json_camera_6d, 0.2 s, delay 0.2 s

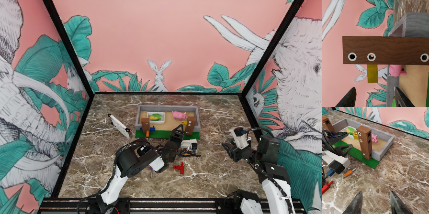R 316 171 757, -45 -25 86, 86 -39 33, 42. L 112 124 893, 39 -71 59, 2 64 76, 57. Camera 884, 1 -64 -77
{"right": {"position": [0.316, 0.171, 0.757], "rotation": [-0.256, -0.885, -0.388, 0.856, -0.395, 0.335], "gripper": 0.042}, "left": {"position": [0.112, 0.124, 0.893], "rotation": [0.920, 0.286, -0.268, 0.022, 0.644, 0.765], "gripper": 0.057}}

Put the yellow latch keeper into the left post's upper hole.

{"right": {"position": [0.316, 0.171, 0.757], "rotation": [-0.257, -0.886, -0.387, 0.856, -0.394, 0.334], "gripper": 0.043}, "left": {"position": [0.118, 0.114, 0.895], "rotation": [0.915, 0.284, -0.287, 0.044, 0.637, 0.770], "gripper": 0.058}}
